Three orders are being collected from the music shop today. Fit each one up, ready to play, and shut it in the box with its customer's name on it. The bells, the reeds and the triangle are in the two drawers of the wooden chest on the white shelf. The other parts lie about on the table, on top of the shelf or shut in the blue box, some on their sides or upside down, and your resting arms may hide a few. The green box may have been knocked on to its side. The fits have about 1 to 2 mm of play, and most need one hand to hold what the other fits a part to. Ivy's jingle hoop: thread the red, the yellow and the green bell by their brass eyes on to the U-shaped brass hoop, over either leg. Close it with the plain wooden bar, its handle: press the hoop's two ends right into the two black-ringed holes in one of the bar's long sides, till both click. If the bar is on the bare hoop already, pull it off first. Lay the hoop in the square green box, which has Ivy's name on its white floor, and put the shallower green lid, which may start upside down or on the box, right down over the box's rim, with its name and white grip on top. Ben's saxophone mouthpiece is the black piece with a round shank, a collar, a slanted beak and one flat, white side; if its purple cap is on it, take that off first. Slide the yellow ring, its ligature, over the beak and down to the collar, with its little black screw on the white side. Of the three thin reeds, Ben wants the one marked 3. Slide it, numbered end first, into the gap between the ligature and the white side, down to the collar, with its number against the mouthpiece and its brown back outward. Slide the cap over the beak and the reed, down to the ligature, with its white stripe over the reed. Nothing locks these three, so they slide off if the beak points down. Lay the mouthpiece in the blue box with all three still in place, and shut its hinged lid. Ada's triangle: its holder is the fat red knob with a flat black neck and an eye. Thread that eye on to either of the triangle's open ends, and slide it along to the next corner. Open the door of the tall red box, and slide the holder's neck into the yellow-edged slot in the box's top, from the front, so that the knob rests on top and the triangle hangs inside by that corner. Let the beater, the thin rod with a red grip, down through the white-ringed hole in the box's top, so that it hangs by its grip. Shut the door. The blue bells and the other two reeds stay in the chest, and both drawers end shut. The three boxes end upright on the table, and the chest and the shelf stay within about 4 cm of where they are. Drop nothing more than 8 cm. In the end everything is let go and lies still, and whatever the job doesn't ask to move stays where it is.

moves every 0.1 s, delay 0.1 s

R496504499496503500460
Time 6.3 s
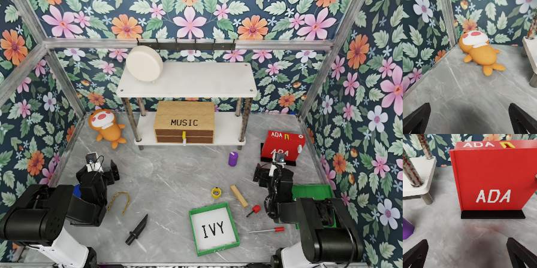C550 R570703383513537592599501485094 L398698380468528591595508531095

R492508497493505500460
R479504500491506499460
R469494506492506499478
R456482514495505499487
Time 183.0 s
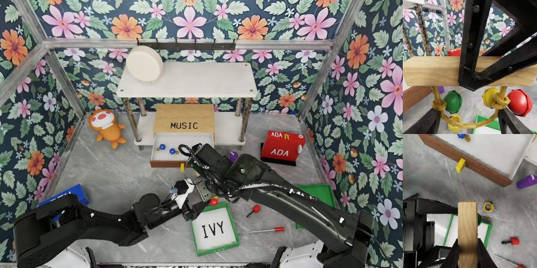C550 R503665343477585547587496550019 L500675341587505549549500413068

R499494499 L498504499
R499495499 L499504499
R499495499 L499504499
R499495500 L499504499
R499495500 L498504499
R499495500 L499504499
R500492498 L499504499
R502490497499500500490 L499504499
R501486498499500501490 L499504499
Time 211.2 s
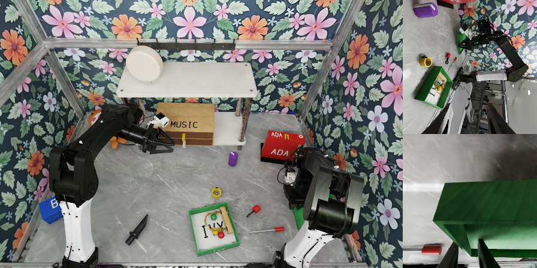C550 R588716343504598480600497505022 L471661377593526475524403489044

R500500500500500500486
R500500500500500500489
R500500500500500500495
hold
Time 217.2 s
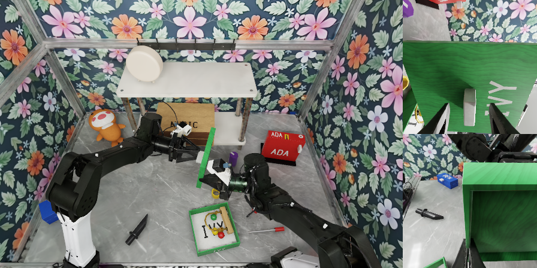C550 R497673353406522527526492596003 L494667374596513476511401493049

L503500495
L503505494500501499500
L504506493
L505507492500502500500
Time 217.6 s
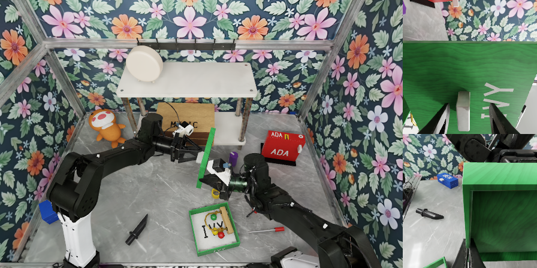C550 R497673353406522527526492596003 L495666373596511476510401492049

L504509492
L502508495
L501507496
L500506498
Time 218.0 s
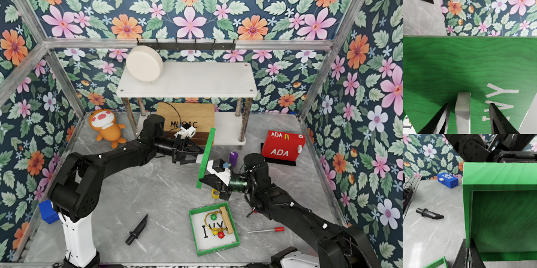C550 R497674353406522527526493596003 L496667372596511474510401493049

L500505498
L500505497
L500505498
L500504498
hold
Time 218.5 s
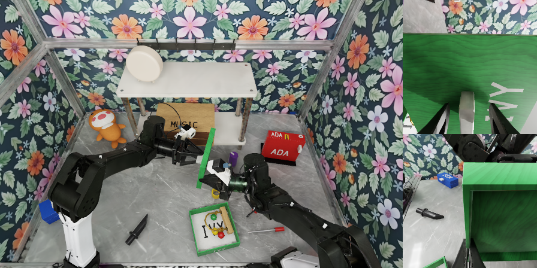C550 R497674353406522527526493596003 L496668371596511474510401494049

hold
hold
hold
L500500500500500501491
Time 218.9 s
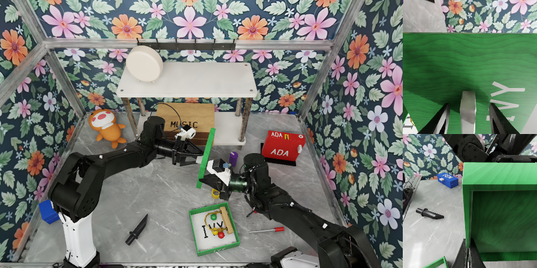C550 R497674353406522527526493596003 L496668371596511474509401493049

L500500500500500501491
L500500500500500501482
L500499500499500501482
L500498501499500500482
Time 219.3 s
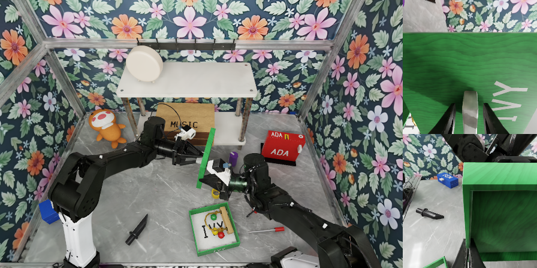C550 R497674353406522527526493596003 L496669371596512474510401492030

L500497501500500500483
L500497501500500500486
L500497501500500500489
L500497501500500500494
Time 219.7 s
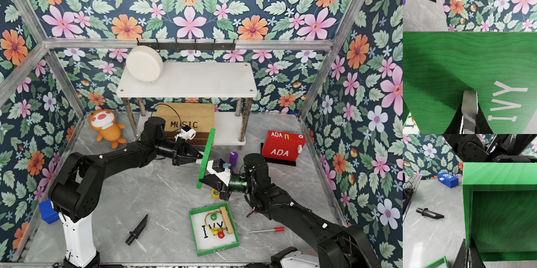C550 R497674353406523526526493596003 L496669371596512474510401493014

L500497501500500500494
L500498501500500500494
L500498501
L500498501
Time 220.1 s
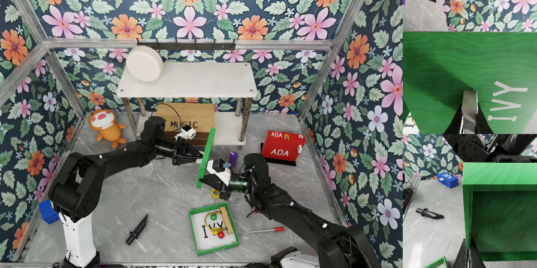C550 R497674353406522527526493596003 L496669371596512474511401493014

hold
R500500500501500500524
R500500500500500500524
R500500499500500500517
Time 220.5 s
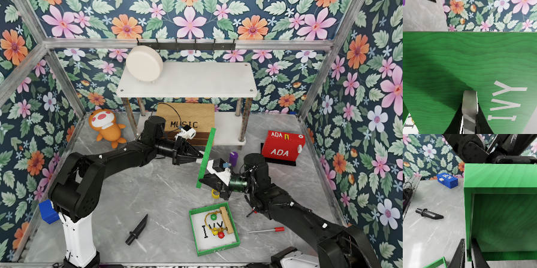C550 R497673353406522527526492596017 L496669371596512474511401493014

hold
hold
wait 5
R509504494497499498506
R517507488495498497506
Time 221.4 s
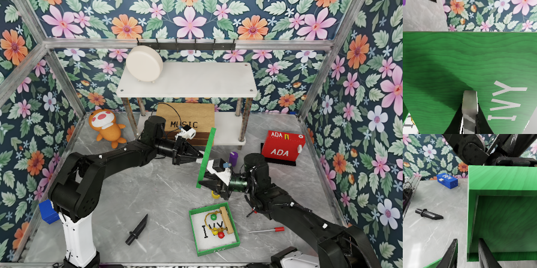C550 R497673353406522527526492596026 L496669371596512474511401494014

R531510491490503495500
R542514496486508493500
R552520507481516491500
R558522515478522489500
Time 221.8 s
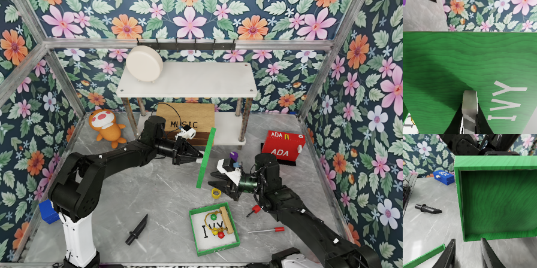C550 R507673353409526533533495594030 L496669371596512474511401494014

R560521521478525489500 L500503500500499501490
R562521522478527489500 L499506500499498502490
R563522523478529489500 L499514496499495509490
R565524524477530488500 L499523492498492515490
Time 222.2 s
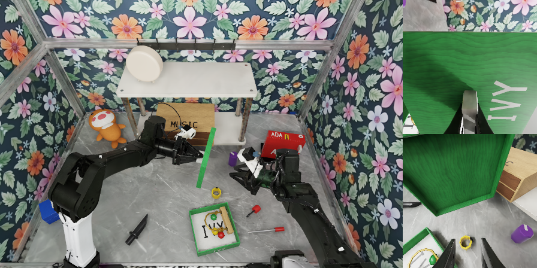C550 R528675362424540551558505582030 L496669371596513474511401493014

R566524525476530488500 L499529483498488524490
R567523525476531489500 L498527475499486531490
R568523523477531489500 L495525465500484537490
R569523521477532490500 L492528460500481541490
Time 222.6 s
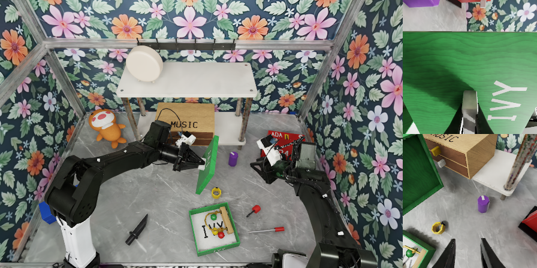C550 R549678372448557563581509558030 L498676368593532484532405497014

R569523520476533490500 L489534456499480544490
R570522519476533491500 L486538455498478545490
R569522518476533491500 L482539456497477546490
R569522515476534491500 L479537457497476546490
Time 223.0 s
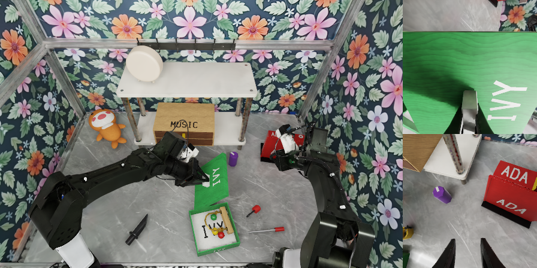C550 R570681381475573564595508529030 L502681352576565496565424501014

R566521514477532491500 L477532458499476546490
R563519513478531491500 L479523460501477544490
R554517511482526493500 L483521462502479541490
R546516509484522495500 L483527462501480541490
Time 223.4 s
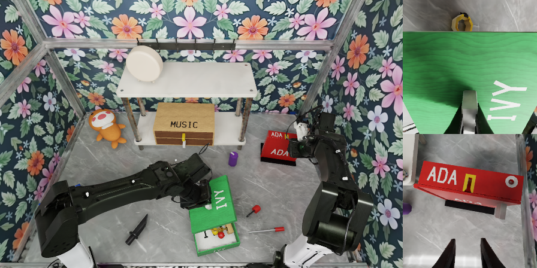C550 R590683390500584555600501499030 L505686336546589505588454512014

R532514504488516497500 L483528467500484537490
R523512503491511498500 L484523473501487532490
R513511498493507499500 L486515483502491522490
R508510496494504500500 L489510489502495516490
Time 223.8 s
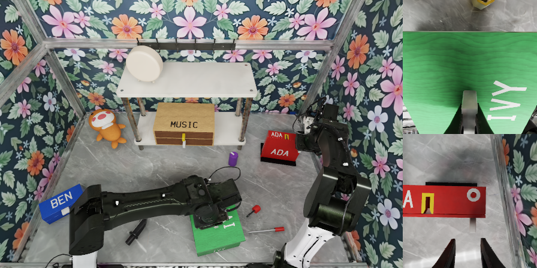C550 R599684395510587548599496486030 L511693324520598507596479520014

R505511495495503501500 L486506496502496512490
R504511494495503501500 L484505499502497510490
R504511494495503501500 L481505500502497510490
R504511495495503501500 L481506500502498509490
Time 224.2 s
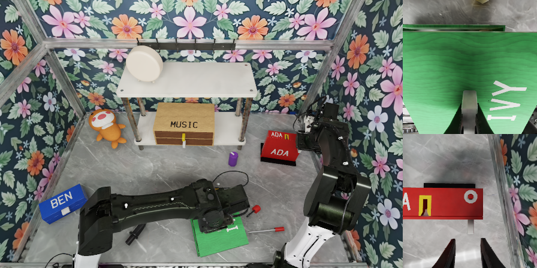C550 R599684395511587548599496485030 L513693322517598508596482522014

R504512495495503501500 L481506500502498509490
R504510495495502501500 L482505500502498509490
R503506496497502500500 L483505499501498508490
R502502498 L486505499500499507490
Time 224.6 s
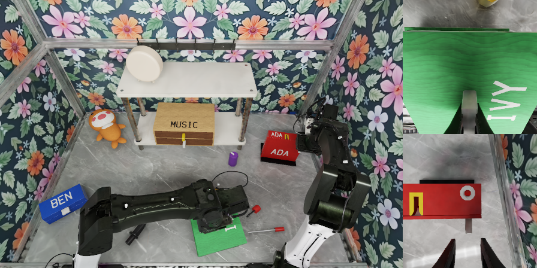C550 R600687394511589544599496483030 L511693322514599510596484523014

L491504499500500505490
L494504499
L498503500
L499502500
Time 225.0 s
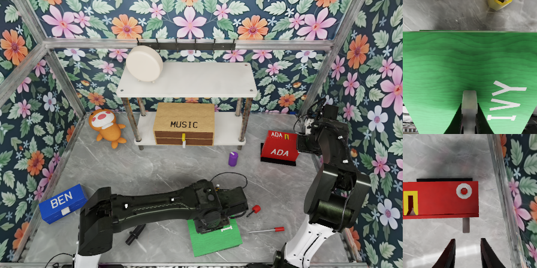C550 R601687393512589543598496482030 L508694322509599510597489523014

L500502500
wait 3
L504506501500500498490
L507512502501500497490
L505517503
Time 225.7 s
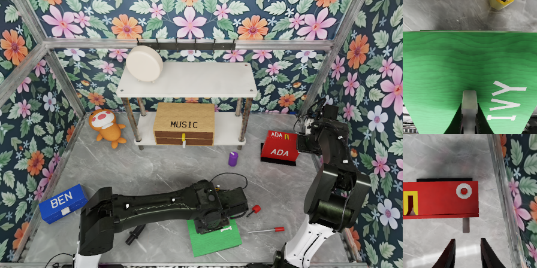C550 R601687393512589543598496482030 L508695322508599510597489523014

L503519504500500498490
L504512506500499499490
L506506508
L508501509
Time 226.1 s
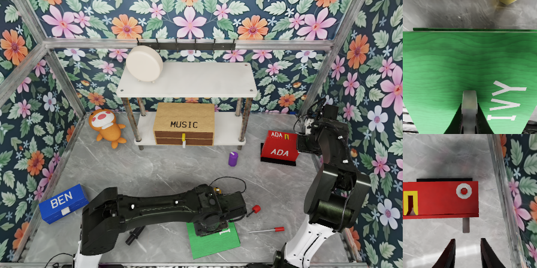C550 R601687393512589543598496482030 L507701322507599509597491523014

L509497511
L510495511500500497490
L509495510
L506497507497501500490
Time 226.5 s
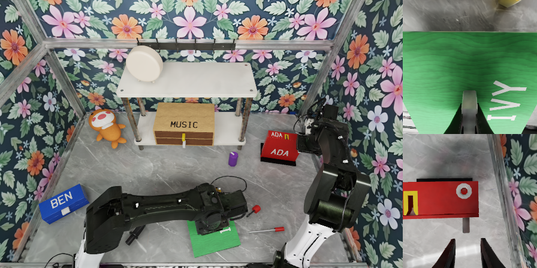C550 R601687393512589543598496482030 L508702324506599509597492524014

L503499503494502502490
L502502502491501503490
L500503500489501504490
L500503500490500504490
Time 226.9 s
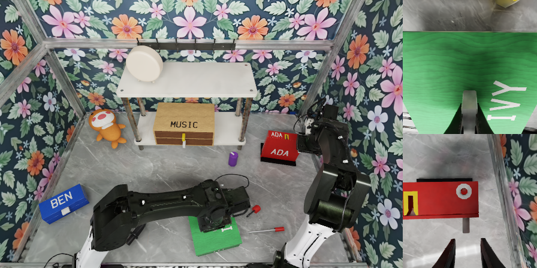C550 R601687393512589544598496482030 L510703325504600505597495524014

L501502501491500503490
L501501501493500502490
L501501501495500500490
L501502501
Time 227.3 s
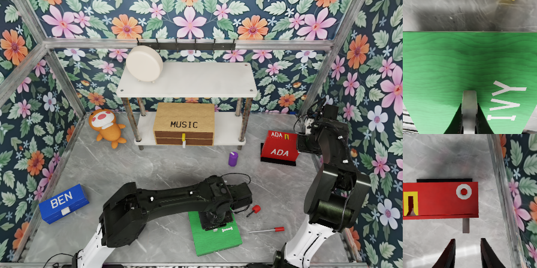C550 R601687393512589544598496482030 L511705326500600498597500524014

hold
hold
hold
hold
hold
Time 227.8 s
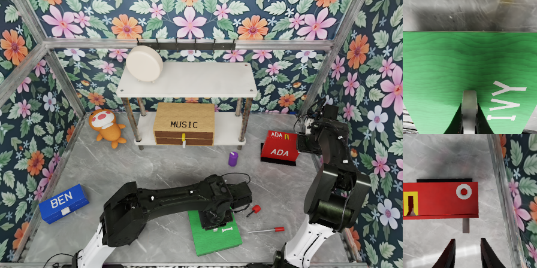C550 R601687393512589544598496482030 L511706326500600497597500524014

hold
hold
hold
L501500500501500500521
L501500500501500500521
